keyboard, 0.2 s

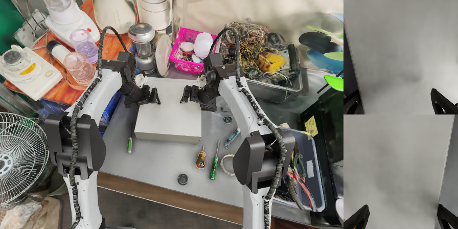R 88 593 393, -37 91 18, 92 38 -9, 93. L -94 602 401, 42 90 10, 91 -41 -8, 93. Camera 699, 0 86 51, 100 -1 0

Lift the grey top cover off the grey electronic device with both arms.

R> a2 r9 w1 i1 j1 L> a1 r2
